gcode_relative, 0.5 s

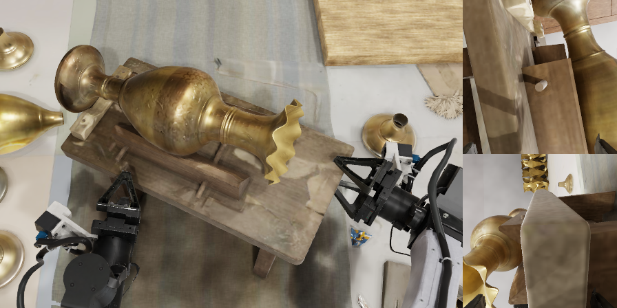R 331 -204 257, 58 81 -8, -9 -3 -100, 71. L 295 148 265, 99 -7 -10, 9 -21 97, 80. Camera 4 -3 970, 45 -3 -89, -1 -100 3

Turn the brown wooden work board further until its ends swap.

T1 G91 G1 X21.5 Y-3.0 Z-1.1 A0.0 B0.1 C2.4 S70.1
T2 G91 G1 X0.1 Y-14.2 Z0.1 A-7.0 B-4.9 C-0.2 S80.7
